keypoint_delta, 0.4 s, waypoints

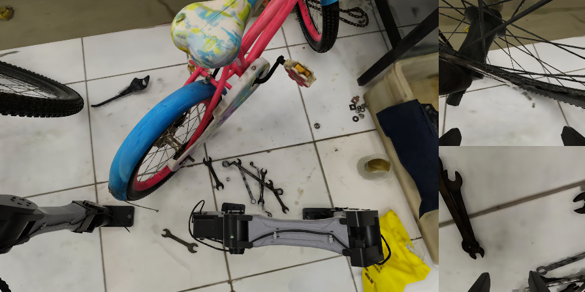R 47 799 -61, 1 100 4, 9 -4 99, 36. L -654 579 219, 1 55 83, 100 0 -1, 92. Camera 881, 1 98 21, 100 -1 0

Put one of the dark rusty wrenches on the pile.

R460533453511498491492502491
